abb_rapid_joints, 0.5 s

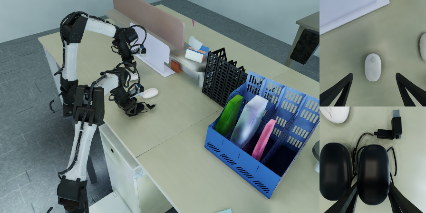R joints 61 142 124 -58 13 38, 289 143 41, 31 9 -95, 37 -93 3, 60. L joints 26 106 76 -44 7 24, 370 463 82, 29 0 -96, 0 -100 0, 93. Camera 159 -808 911, 21 71 -67, 96 -29 0
T_ROB_R: MoveAbsJ [61.3,142.2,123.8,-57.8,12.9,37.9], vmax, fine, tool0;
T_ROB_R: g_MoveTo 60.1;
T_ROB_L: MoveAbsJ [25.5,106.2,76.1,-44.4,7.2,24.5], vmax, fine, tool0;
T_ROB_L: g_MoveTo 93.0;

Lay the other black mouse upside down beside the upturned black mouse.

T_ROB_R: MoveAbsJ [61.2,142.4,124.4,-59.8,12.7,37.9], vmax, fine, tool0;
T_ROB_R: g_MoveTo 19.6;
T_ROB_L: g_MoveTo 94.0;
